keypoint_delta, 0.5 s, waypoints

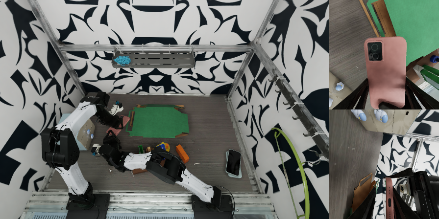R -296 787 443, -31 18 93, -21 -97 12, 32. L -273 775 487, 29 95 9, 88 -22 -43, 75. Camera 914, 1 78 62, 100 -1 0

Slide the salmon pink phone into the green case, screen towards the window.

R495493502490474503501521496 L500500500464509517535491482
